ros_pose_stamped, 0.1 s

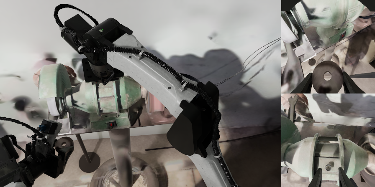R 417 48 229, 46 -2 -89, 0 -100 2, 28. L 273 203 118, 67 -48 -57, -58 -81 1, 53. Camera -74 43 765, 60 -12 -79, -20 -98 0
right_pose: {position: {x: 0.4167, y: 0.0484, z: 0.2288}, orientation: {x: 0.972, y: 0.000, z: 0.234, w: 0.010}}
right_gripper: {position: 0.0279}
left_pose: {position: {x: 0.2725, y: 0.2025, z: 0.1175}, orientation: {x: 0.844, y: -0.269, z: 0.441, w: 0.146}}
left_gripper: {position: 0.0534}

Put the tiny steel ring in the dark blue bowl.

right_pose: {position: {x: 0.4164, y: 0.0495, z: 0.2285}, orientation: {x: 0.970, y: 0.000, z: 0.242, w: 0.008}}
right_gripper: {position: 0.0273}
left_pose: {position: {x: 0.2724, y: 0.2025, z: 0.1173}, orientation: {x: 0.844, y: -0.269, z: 0.441, w: 0.146}}
left_gripper: {position: 0.0131}
